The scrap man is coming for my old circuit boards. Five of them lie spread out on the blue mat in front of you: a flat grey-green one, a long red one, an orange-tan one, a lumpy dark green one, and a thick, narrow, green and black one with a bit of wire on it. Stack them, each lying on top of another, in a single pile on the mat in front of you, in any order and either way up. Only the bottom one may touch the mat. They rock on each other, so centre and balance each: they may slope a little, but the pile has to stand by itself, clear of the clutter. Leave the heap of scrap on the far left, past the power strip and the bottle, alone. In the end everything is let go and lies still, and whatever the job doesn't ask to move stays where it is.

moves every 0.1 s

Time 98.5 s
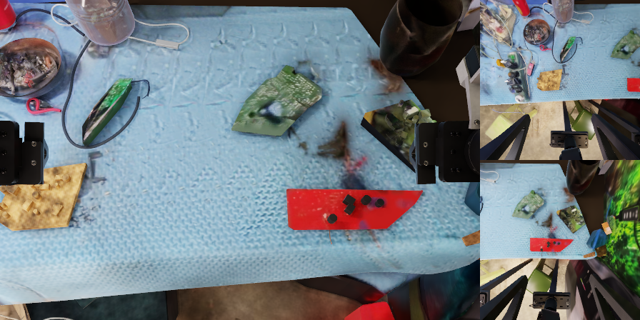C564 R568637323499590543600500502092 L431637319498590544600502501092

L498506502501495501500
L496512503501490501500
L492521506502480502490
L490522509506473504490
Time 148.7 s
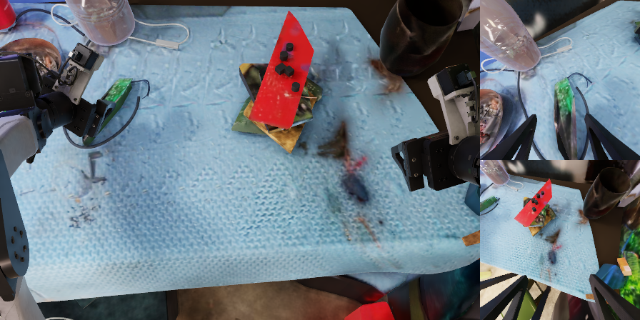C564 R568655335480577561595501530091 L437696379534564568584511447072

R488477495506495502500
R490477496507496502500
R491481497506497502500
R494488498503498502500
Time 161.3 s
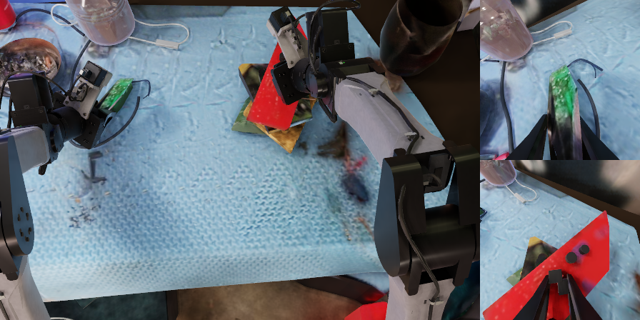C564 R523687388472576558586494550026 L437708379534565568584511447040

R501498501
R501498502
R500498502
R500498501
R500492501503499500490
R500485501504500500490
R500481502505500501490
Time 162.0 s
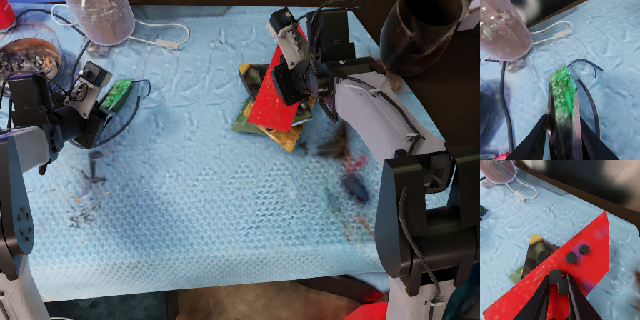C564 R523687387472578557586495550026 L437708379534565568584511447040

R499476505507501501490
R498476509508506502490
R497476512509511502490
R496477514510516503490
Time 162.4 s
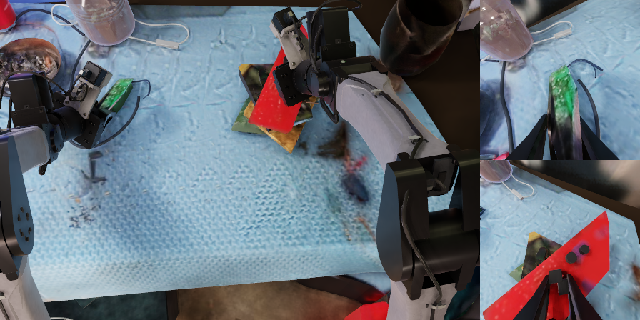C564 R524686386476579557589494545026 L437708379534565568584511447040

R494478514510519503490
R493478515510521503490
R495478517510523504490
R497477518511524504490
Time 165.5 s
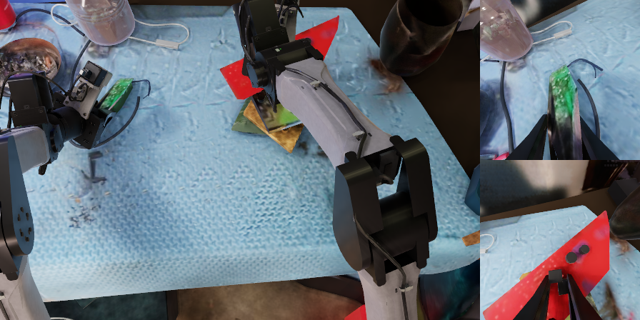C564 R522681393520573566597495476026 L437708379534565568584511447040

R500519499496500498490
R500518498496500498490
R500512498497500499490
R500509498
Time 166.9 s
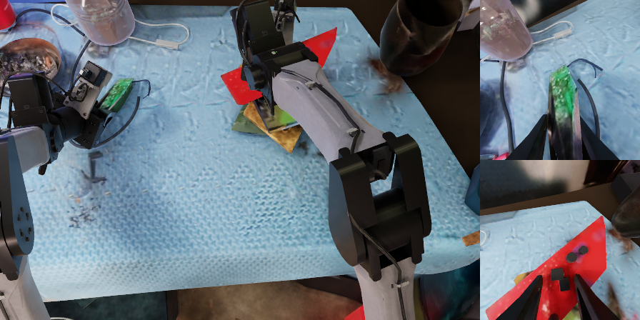C564 R522685393521574564597493476048 L437708379534565568584511447040

R501505498
R501504498
R501503498
R501503498
R501503498
R501503498
R501503498
R501503498
R501503498
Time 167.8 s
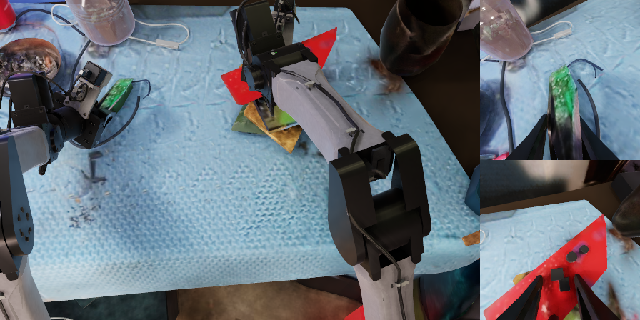C564 R522686393522574563597493476048 L437708379534565568584511447040

R501502499
hold
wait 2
R500489499502499501500
R500478497504499502500
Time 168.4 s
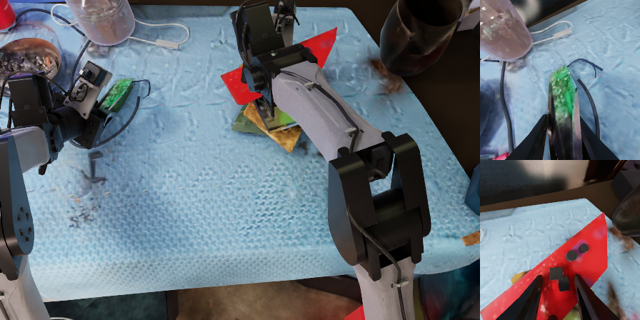C564 R522687393522575563597492476048 L437708379534565568584511447040

R499465496506500503500
R499453495508500504500
R498439489511500505500
R497428482513500506500
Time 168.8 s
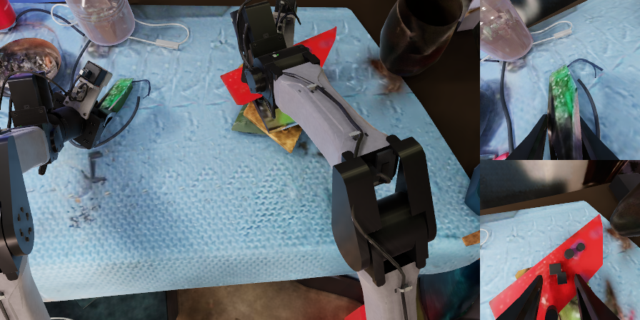C564 R522684392521574564597493476048 L437708379534565568584511447040

R503423472514498507500
R509424466514497507500
R527435457510490505512
R538443453507483504512
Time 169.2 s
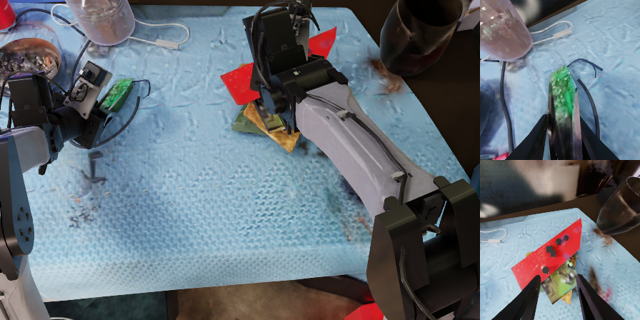C564 R526668377516570570598498480056 L437708379534565568584511447040

R547452448504478503515
R554456449503475503509
R550459447502472502513
R545465443501469502509
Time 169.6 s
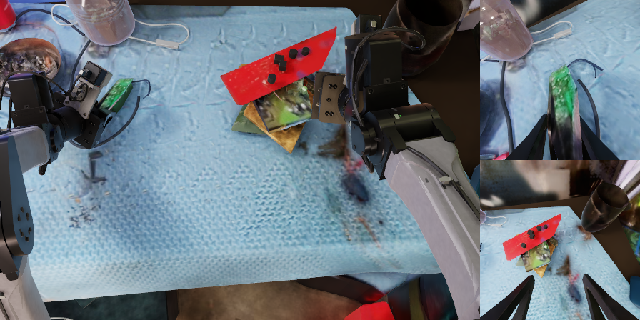C564 R544659362506570571600499493072 L437708379534565568584511447040

R538472441499468501512
R533478440498468500508
R522482446497469500509
R515486450497471501506
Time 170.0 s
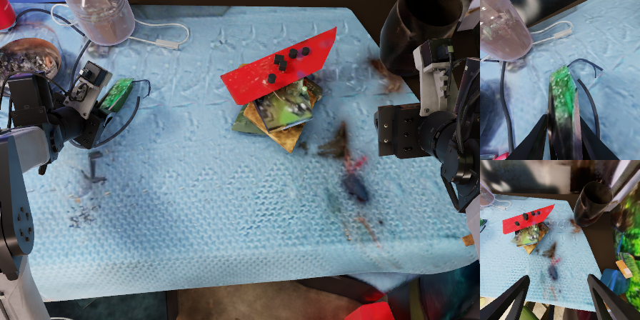C564 R563653346493573569599498511086 L437708379534565568584511447040

R505486459499475502506
R500480467502478502500
R492474478505483502500
R489472486507487502500
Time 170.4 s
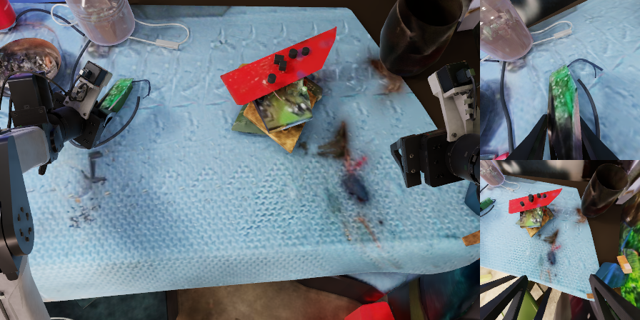C564 R568655336482578560596501527091 L437708379534565568584511447040

R488474491508490502500
R490475493508493502500
R492475494508495502500
R493475495508496502500
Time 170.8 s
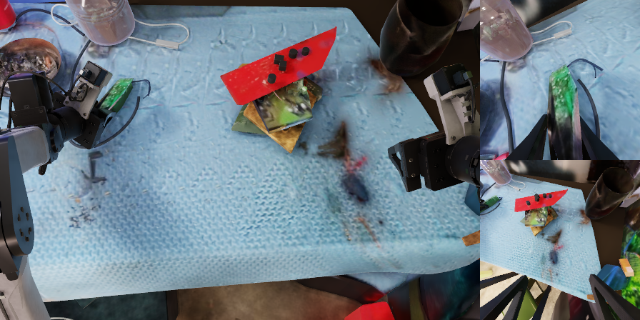C564 R566654335479577561595501532091 L437708379534565568584511447040

R494478496507496502500
R495485498504497502500
R497495499
R498501500
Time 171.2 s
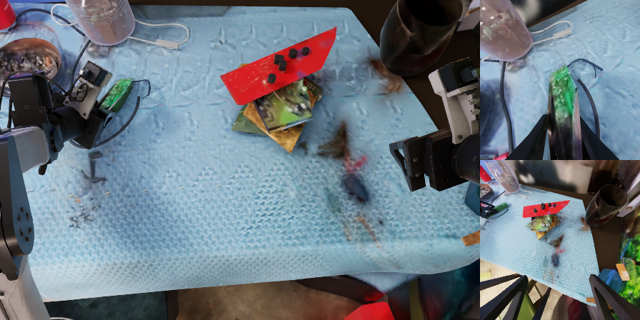C564 R565648334476573564594500535091 L437708379534565568584511447040

R500503501
R501503501
R501502501
R501502501
R501502501
R501502501
R501502501
R501502501
R501502501
R501502501 L499487499
R501502501 L499474498
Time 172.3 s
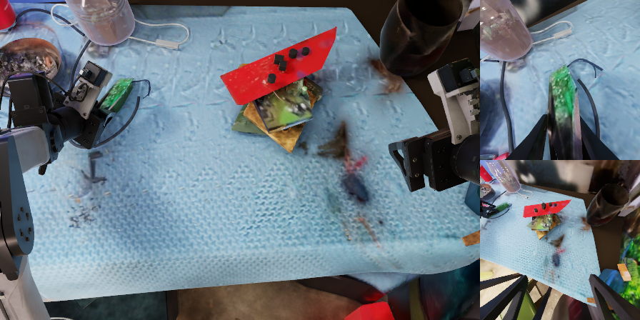C564 R565649334475573564594501535091 L437708379534565568584511447040

L500455497
L501435497
L514421502503500501490
L526410511507500502490
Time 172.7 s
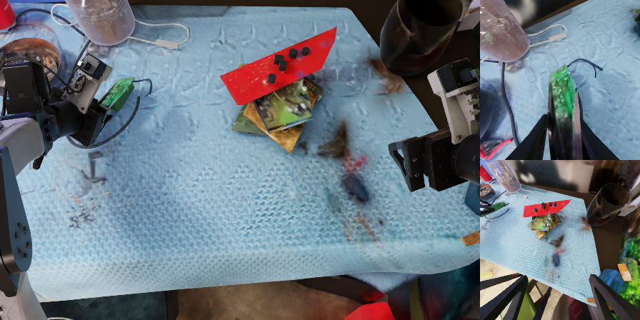C564 R565649334475573564594501535091 L439702376536569563584506445040

L543409516508500502490
L551414517506499502490
L555423516505496502490
L555429516504494502490
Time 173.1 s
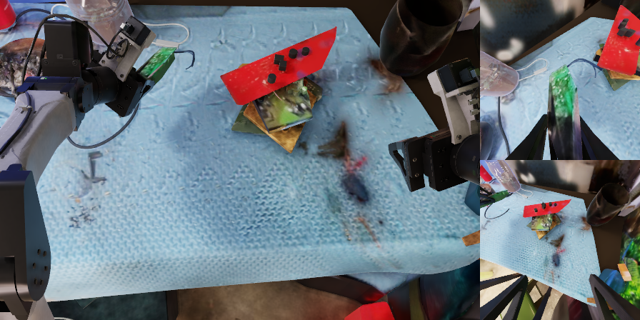C564 R565649334475573564594501535091 L460683380541568561579508439040

L553438515504493502490
L550443517505493501490
L547454519506492501490
L547467520504492501490
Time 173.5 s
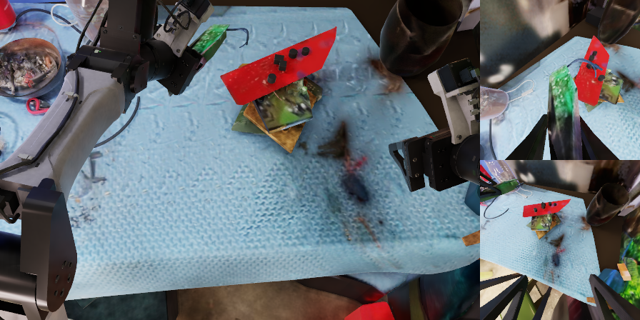C564 R565649334476573564594501535091 L483669382542567561577509437040

L549481521503492502490
L550487522502492502490
L550485522503492501490
L549481524505492501490
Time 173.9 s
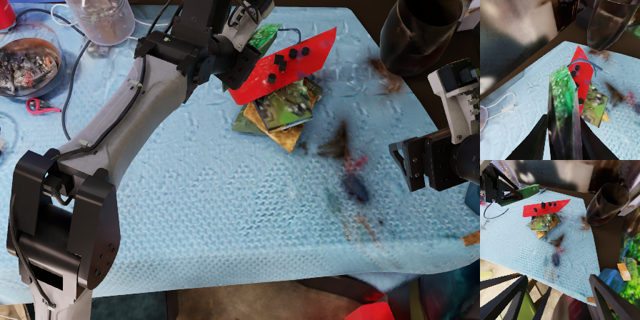C564 R565649334476573564594501535091 L505670384542570558575509435040

L540482523506492500490
L533485522506492500490
L518496520503491501490
L507504520501491502490
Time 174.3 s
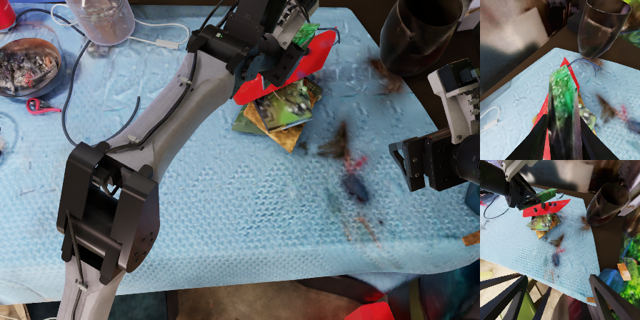C564 R565649334476573564594501535091 L523672387542571557575509434040

L496507517501492503490
L491506516501492503490
L491495515504493502490
L492484516506493500490
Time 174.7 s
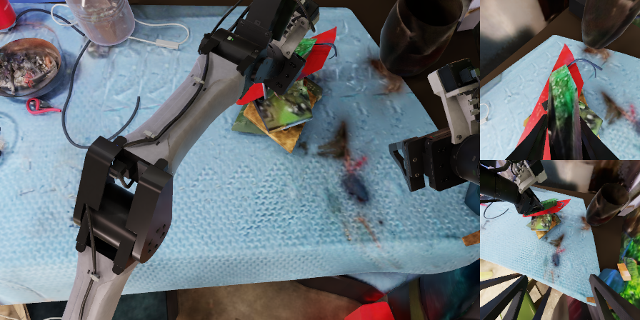C564 R565649334476573564594501535091 L523681387538576553576508435040

L493477516508494499490
L493477515508494499490
L493477515508494499490
L493477516508494499490
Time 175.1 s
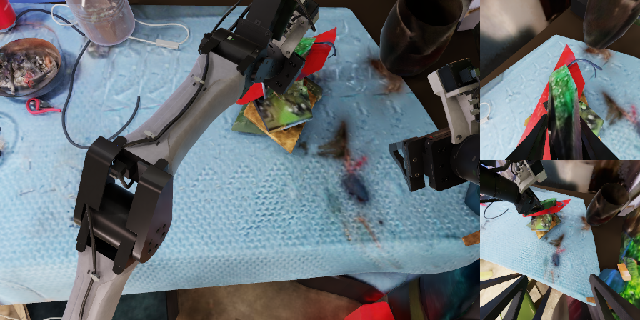C564 R565649334476573564594501535091 L522680388537576554577509436040

L494478514508495499490
L496482512506497498490
L498489507504498499490
L500490505504499498490
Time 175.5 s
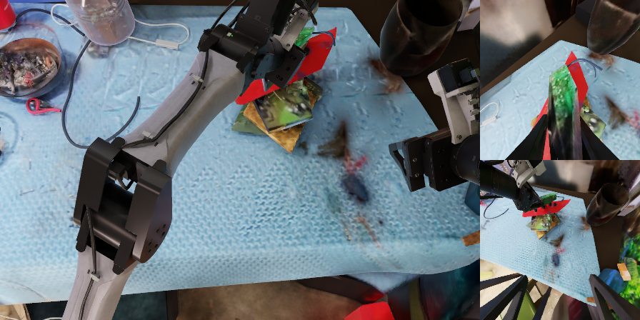C564 R565649334476573564594501535091 L522677390535574558578511439040

L501492504503500498490
L501494503
L500496501
L499497500
